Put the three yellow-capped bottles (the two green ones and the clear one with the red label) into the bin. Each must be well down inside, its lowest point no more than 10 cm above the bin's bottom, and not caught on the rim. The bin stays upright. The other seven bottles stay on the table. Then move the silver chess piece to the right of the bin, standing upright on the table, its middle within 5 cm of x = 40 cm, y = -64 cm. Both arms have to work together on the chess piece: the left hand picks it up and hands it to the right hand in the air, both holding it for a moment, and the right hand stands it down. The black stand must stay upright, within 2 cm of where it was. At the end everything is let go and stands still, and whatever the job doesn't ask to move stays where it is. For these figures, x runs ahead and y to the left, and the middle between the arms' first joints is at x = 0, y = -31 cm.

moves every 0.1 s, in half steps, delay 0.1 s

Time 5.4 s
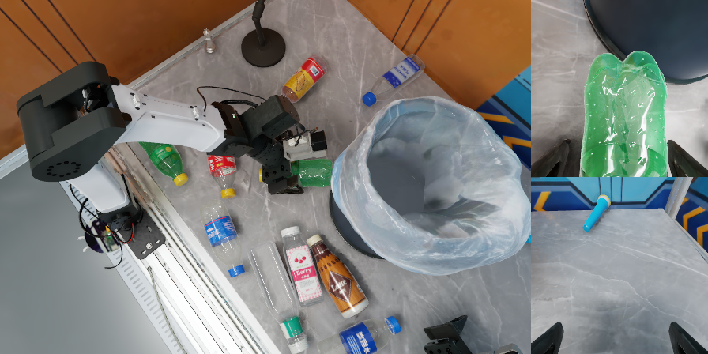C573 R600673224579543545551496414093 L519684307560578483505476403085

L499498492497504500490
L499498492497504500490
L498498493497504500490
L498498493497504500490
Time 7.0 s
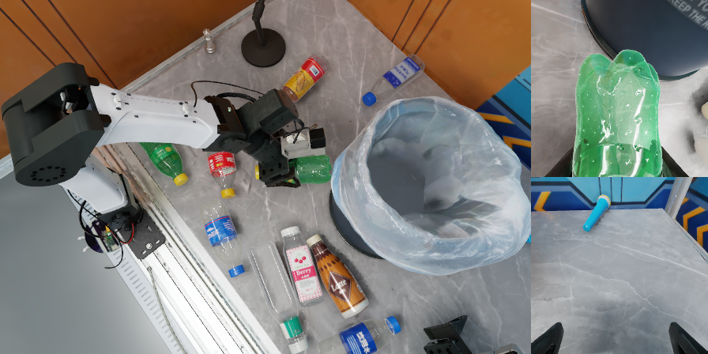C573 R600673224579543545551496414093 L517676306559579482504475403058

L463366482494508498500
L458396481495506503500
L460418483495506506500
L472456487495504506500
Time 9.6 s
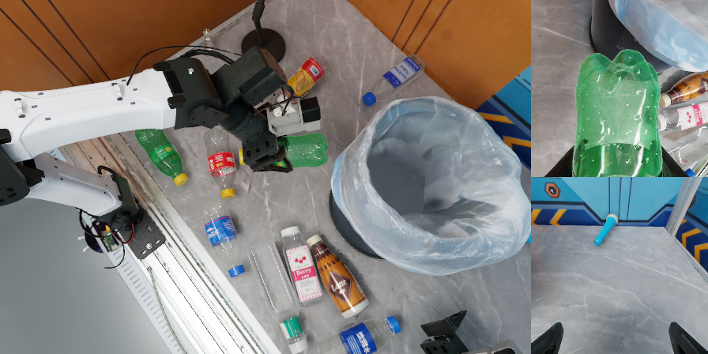C573 R596663227581533549554493416093 L511652306558580484511473404058

R481426513512500476500 L491474508494484501500
R474420512513498475500 L491468508493482499500
R463402516516496471500 L491462508494480498500
R475420511513498477500 L494466508495484496500
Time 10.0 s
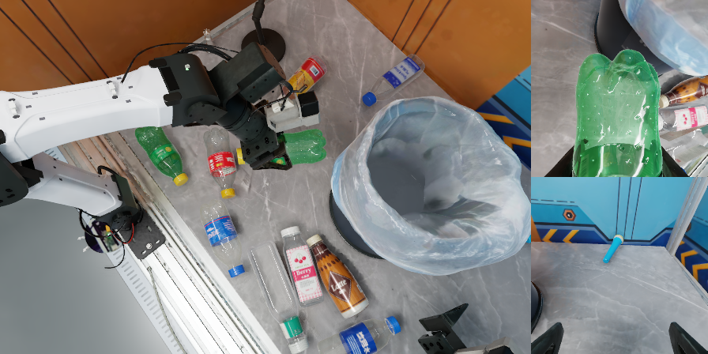C573 R592654231582523552555491417093 L510650307558581486517471406058

R472426508513500477495 L492468509494484498500
R467430509512500479495 L492468509493482499500
R454416512516496477500 L490464510491478498500
R451404509520496475500 L489462507491478498500
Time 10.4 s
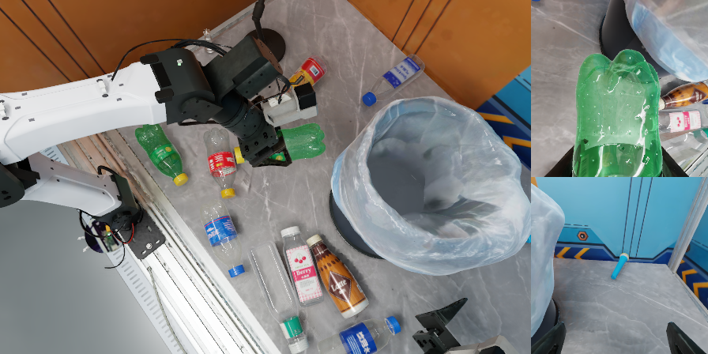C573 R586644234582512557558490419089 L509647307558580487524468408058

R451406506519498477500 L486462507491478498500
R450412508518498478500 L488462508491478498500
R462428502514500483500 L491470508494482498500
R461426504514500483500 L489470507493482499500
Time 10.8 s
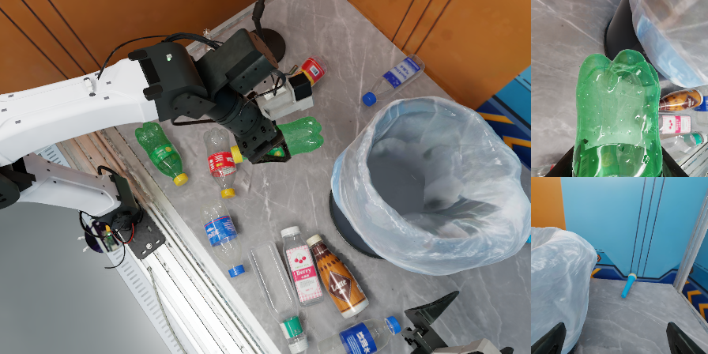C573 R577632237579499561561490421089 L508644308559580489532465412058

R454420506516498484500 L488470505493480499500
R443410513517496483500 L486466507491478498500
R458416507517498486500 L489468507494482498500
R454434512507498488495 L489466507494480498500
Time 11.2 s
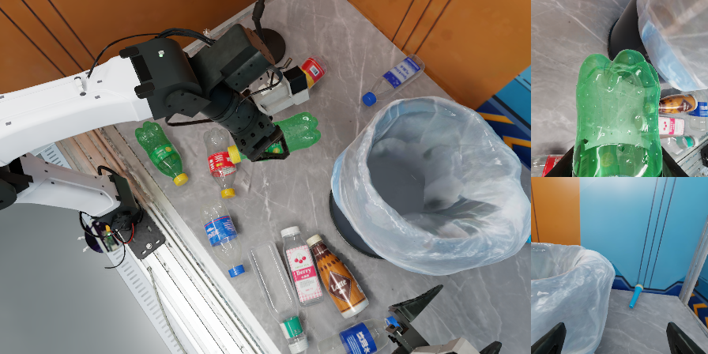C573 R569624240576491565564488424089 L506641308559581491539462416058

R444450518499496489495 L486466507493480496500
R433458525493492489500 L485466506491478498500
R435466529490492490500 L483464504491478498500
R438472532486494489500 L485464506491478498500
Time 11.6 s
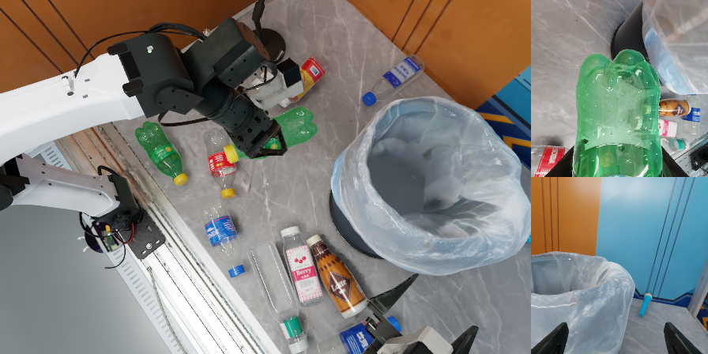C573 R558619245570488570568484429084 L505638308559580492546459421058

R434478539486494489500 L484466507491478498500
R455484530486498491500 L485472506494482498500
R454484527489498491500 L485472506494482498500
R449478528490496490500 L483470504493480496500
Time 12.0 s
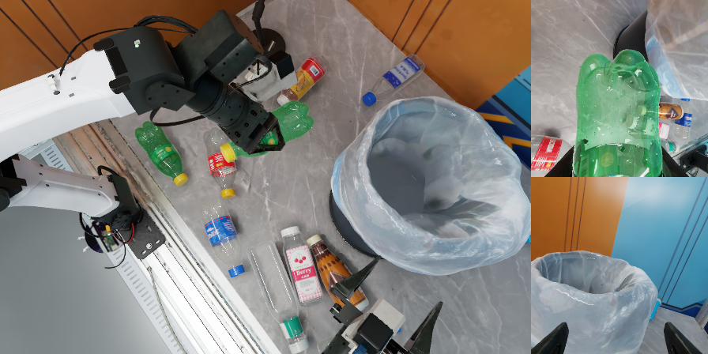C573 R547618251565490575572475435084 L503635309559581494552456427058

R430474538489490488500 L483466504493478496500
R450476529492494491500 L488472505494482498500
R452476527492496491495 L488472505494482498500
R446480531490496490495 L485472506493480496500
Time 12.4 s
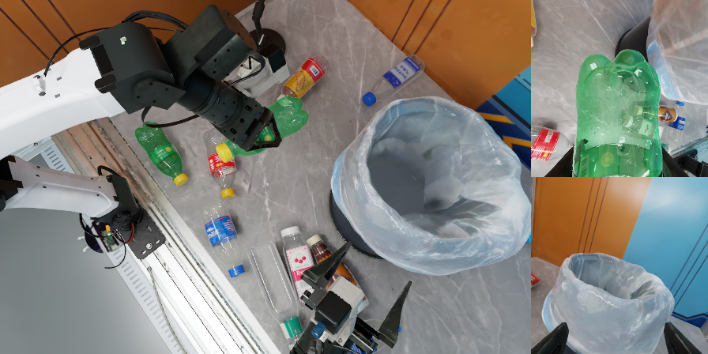C573 R537617256560492580574467441083 L502632309559580496558454433058

R429482540489490488500 L482470503491478498500
R447484529492494491500 L483472504494482498500
R450484526492496491500 L486470504495482496500
R442482530492494491500 L483474504493482496500
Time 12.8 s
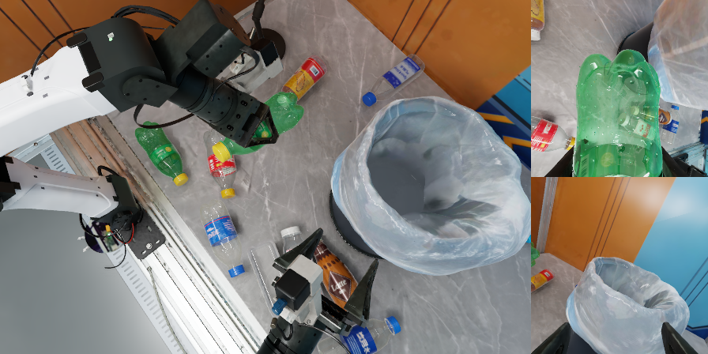C573 R527616262555493583575460448080 L500630309560580498563452439058

R425482537492490488500 L481472505493480496500
R446484528494494492500 L483474504494482498500
R447486526493494489500 L485472503494482498500
R440484529495494491500 L483474502493480496500
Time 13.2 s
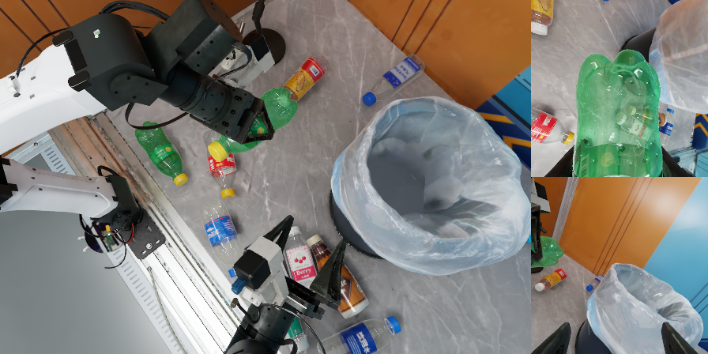C573 R517616267549495587575453454080 L498627309560580499567450445058

R422484535493490489500 L480472502493480496500
R440486526495494491500 L483476502494484498500
R443486523496494492495 L485474503493482496500
R438484525495494491495 L482474503493480496500
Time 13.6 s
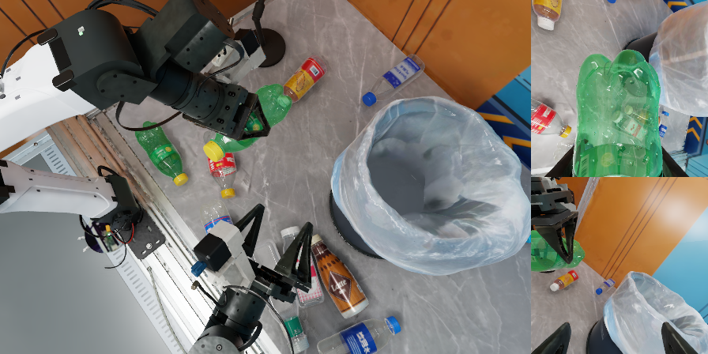C573 R506615271544496590575447460079 L496625308560580501571448452058

R421484531495490491500 L479474503493478496500
R440486523496492492500 L482476503495482496500
R441490521496494492500 L482476503495482496500
R437490523496494492500 L482478503493482496500
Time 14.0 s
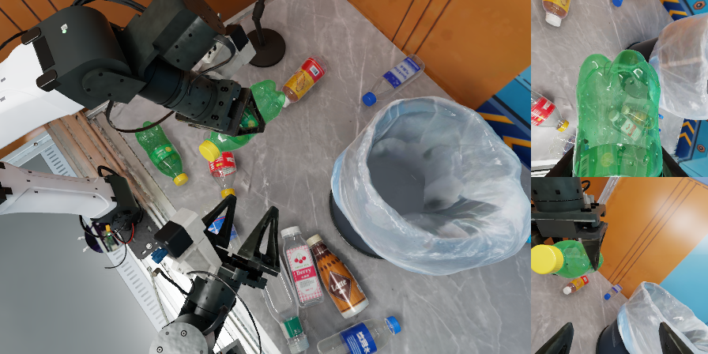C573 R496615276539496592575443466075 L494623308560580503574446459058

R416486530496490489500 L480476502491480498500
R439488520496492492500 L485478503494484498500
R444488524498488493500 L485480503495486496500
R446488528499486494500 L485484503495486496500
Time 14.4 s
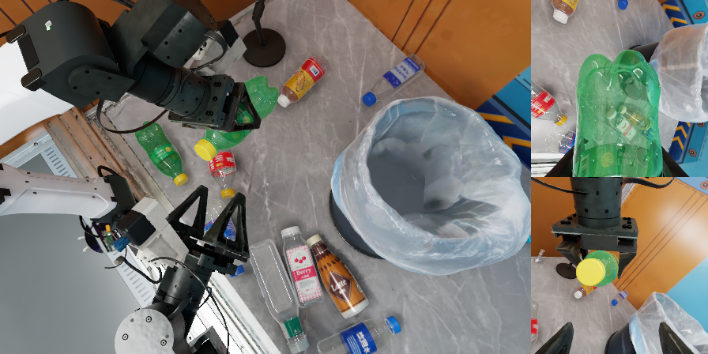C573 R485615279534496594573439471075 L492620308560580504576445466058

R437486536499482494500 L485484503495486496500
R436490530499482494500 L486484501497488497500
R459492531499488494500 L487482503497488497500
R480490530500492497500 L489482504497488497500
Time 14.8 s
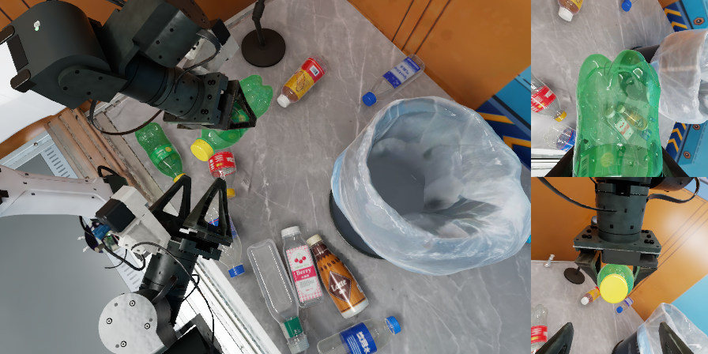C573 R478614284529496596573437475075 L491620308560580505577444471058

R492490532 L490484502497490497500
R497488529 L490486502497490497500
R501490524501498498500 L490488502500492497500
R500488513502500501500 L497490500498496496500
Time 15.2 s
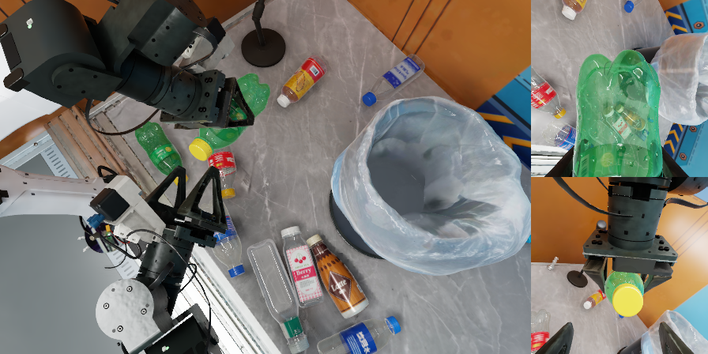C573 R477614288527496596573436477075 L490619308560580505578443474058

R497486503505500504500 L504492498
R500482497506502508500 L510496498498502496500
R502478494508504509500 L515500497498504496500
R504478495508504509500 L514500499499504494500
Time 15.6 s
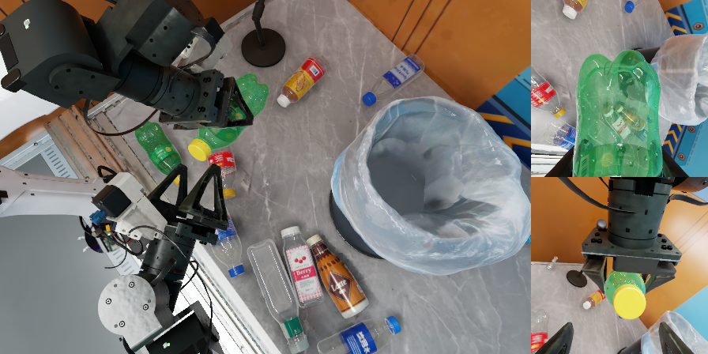C573 R477614288527496596573435477075 L490618308560580505578443475058

R503478497508502509500 L514498499499504494500
R501480496506502508500 L511498499499504494500
R500480497506502508500 L511500499
R500480497506500508500 L511500499
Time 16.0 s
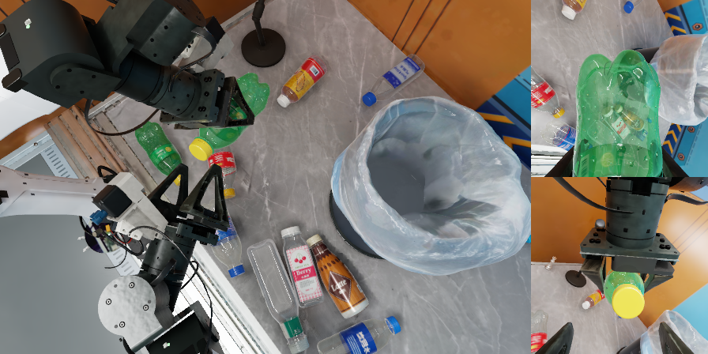C573 R477614288528496596573435476075 L490618308560580505578443475058

R500480497506500508500 L511500496
R500480497506500508500 L511500496
R500480497506500508500 L510500498
R500480497506500508500 L511500499
R500480497506500508500 L511500499
R500480497506500508500 L510500498
R500482497506500505500 L510500498
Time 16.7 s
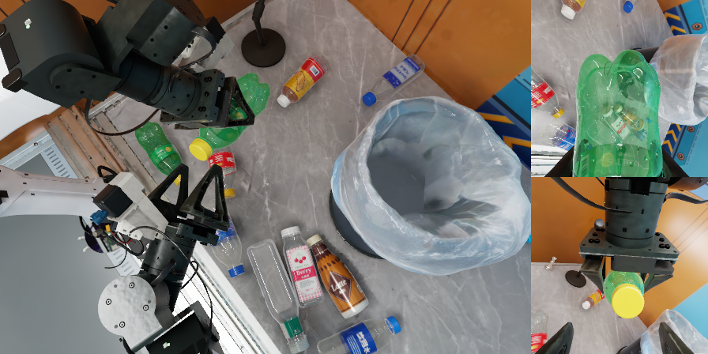C573 R478614288528496596573436476075 L490618308560580505578442475058

R500482497506500505500 L510500498
R500484497505500504500 L510500498
R500486497 L510500498
R500486497 L510500498
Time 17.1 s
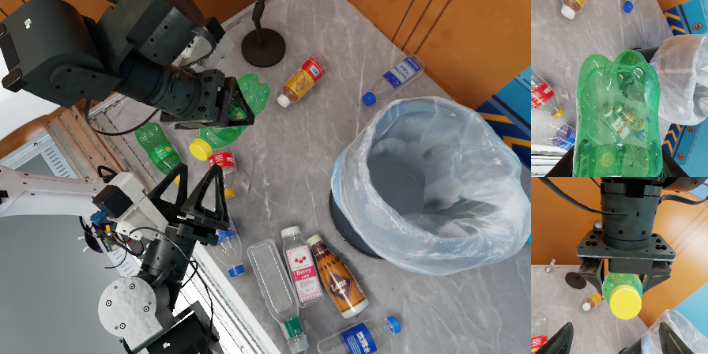C573 R478613288528495596574437475075 L490618308561579505578442475058

R500486497 L508502499
R500486497 L506502499
R500486497
R500486497
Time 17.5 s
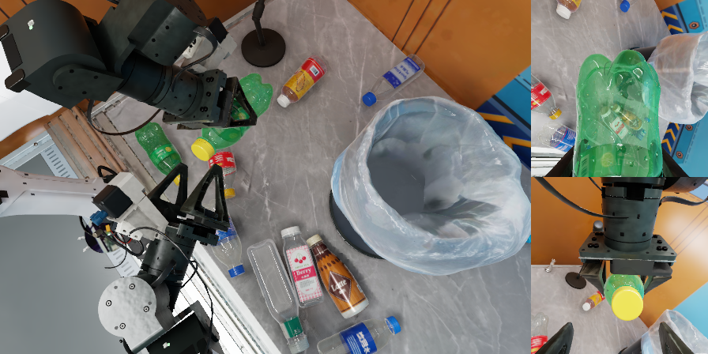C573 R478613288528495596574437475075 L491618308562579504577441474058

R500486497
R500488497
R500490497
R500492497
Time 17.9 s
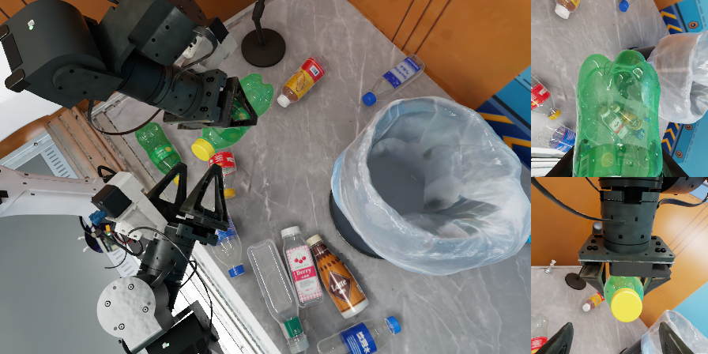C573 R477613288528495596574438475075 L491618307562578504576441474058

R501494498
R501494498
R501494498
R501494498
R501494498
R501496498
R501496498
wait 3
R500502516498498499500
R500504531496496499500
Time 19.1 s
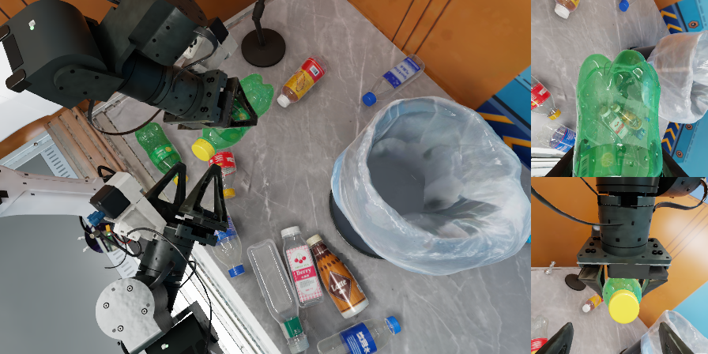C573 R477612288528494596575438475075 L491618307562578504576441474058

R501506530496496499500
R504518537493496496500
R505536538488496493500
R504540537486496491500
